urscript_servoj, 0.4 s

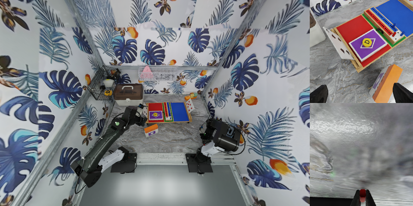R joints -28 91 42 -59 8 -28, 122 -396 21, -36 2 -93, 2 -100 -3, 9. L joints -30 55 62 -49 0 0, 247 161 270, 63 -37 -68, -50 -86 0, 89. Camera -122 62 899, 63 0 -78, 0 -100 1
servoj([-0.4895, 1.5886, 0.7259, -1.0381, 0.1408, -0.4863]) # right
rq_move(230) # right
servoj([-0.5219, 0.9663, 1.0763, -0.8561, 0.0081, 0.0036]) # left
rq_move(7) # left

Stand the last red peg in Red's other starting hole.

servoj([-0.1203, 1.1021, 0.6877, -0.9485, -0.1315, -0.1495]) # right
rq_move(255) # right
rq_move(5) # left
